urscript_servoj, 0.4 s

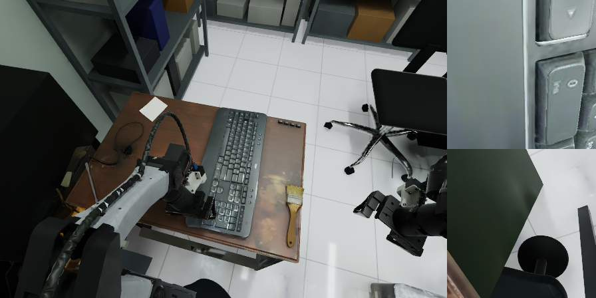R joints -11 91 75 -70 -10 14, 296 -259 133, 11 16 -98, -41 -89 -19, 93. L joints 3 90 49 -54 23 2, 229 175 37, -5 -40 -91, 3 -92 40, 93. Camera 88 64 705, 48 13 -87, 26 -97 0
servoj([-0.1949, 1.5851, 1.3168, -1.2179, -0.1752, 0.2490]) # right
rq_move(0) # right
servoj([0.0515, 1.5646, 0.8590, -0.9443, 0.4056, 0.0402]) # left
rq_move(0) # left

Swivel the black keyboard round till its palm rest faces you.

servoj([-0.1222, 1.5369, 0.8423, -0.8282, 0.4868, -0.2122]) # left
rq_move(2) # left
